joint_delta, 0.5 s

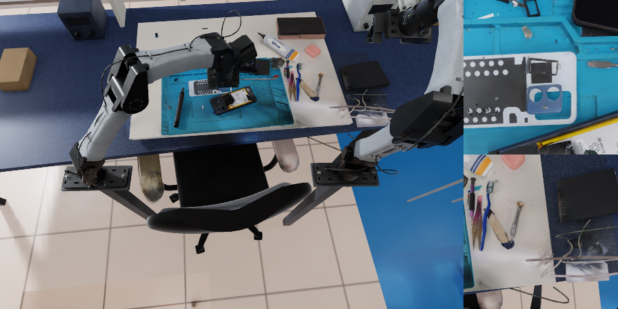R joints -13 78 98 -84 -6 -10, 277 -447 304, 44 0 -90, -2 -100 -2, 92. L joints -58 138 123 -63 -22 -59, 326 -6 71, 41 3 -91, 6 -100 -1, 53. Camera -281 -17 815, 40 -2 -91, -2 -100 1

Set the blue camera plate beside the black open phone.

L514516503522504519499
